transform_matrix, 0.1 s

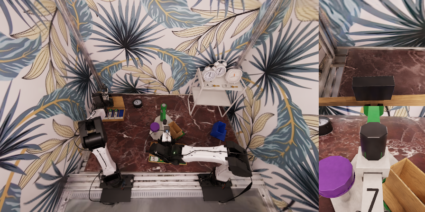R 237 8 170, 90 2 -43, 3 -100 0, 20. L 557 447 149, 88 3 -47, 3 -100 0, 5. Camera -94 68 887, 62 -3 -79, -1 -100 3
right matrix: 0.430 0.028 0.902 0.237 0.012 -1.000 0.025 0.008 0.903 0.000 -0.430 0.170; gripper: 0.020
left matrix: 0.465 0.028 0.885 0.557 0.009 -1.000 0.027 0.447 0.885 -0.004 -0.465 0.149; gripper: 0.005

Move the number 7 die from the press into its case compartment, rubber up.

right matrix: 0.424 0.026 0.905 0.220 0.012 -1.000 0.022 0.007 0.906 0.002 -0.424 0.169; gripper: 0.006
left matrix: 0.468 0.026 0.883 0.553 0.011 -1.000 0.023 0.445 0.884 -0.001 -0.468 0.150; gripper: 0.004
